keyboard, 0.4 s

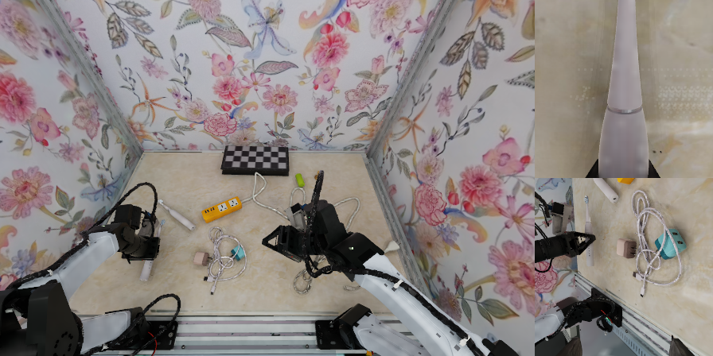R 16 599 248, -79 59 20, 60 80 1, 55. L -392 762 288, -1 98 19, 100 0 1, 25. Camera 796, 0 77 63, 100 -1 0

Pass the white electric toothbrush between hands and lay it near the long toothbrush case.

L> d1 f12 s3 k1 x25
